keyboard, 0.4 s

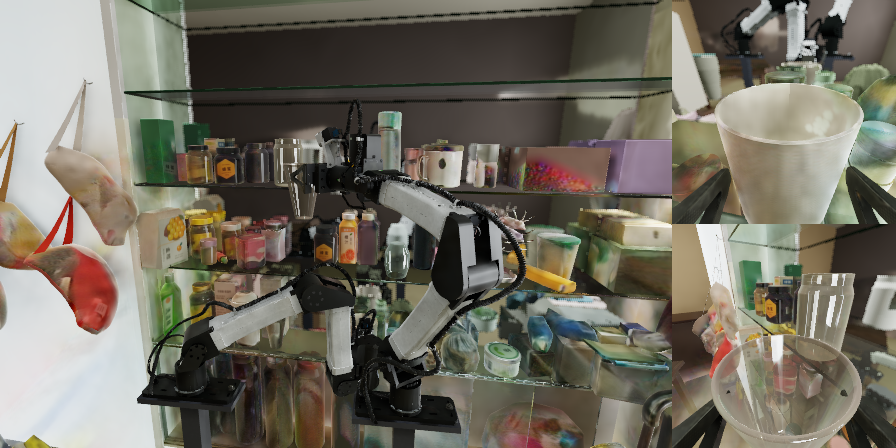R -69 72 896, -74 -1 67, 67 0 74, 88. L 82 579 982, 0 3 100, 100 -1 0, 94. Camera 637, 0 21 98, 100 0 0

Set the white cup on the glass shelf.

R> x18 L> w10
